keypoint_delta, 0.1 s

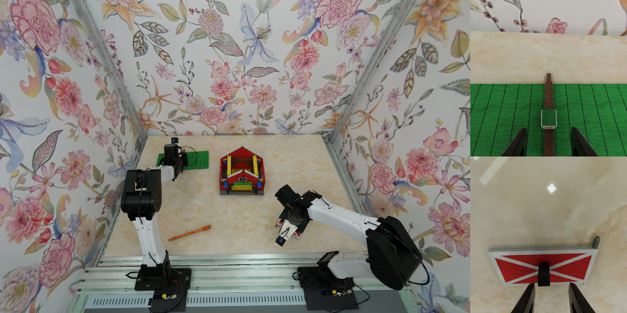R 244 828 327, 6 99 14, -79 -4 62, 31. L -285 800 680, -7 56 83, 100 0 8, 38. Camera 872, 1 76 65, 100 -1 0

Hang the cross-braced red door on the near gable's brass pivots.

R502516500506499493499500498 L500500500505500500496500499
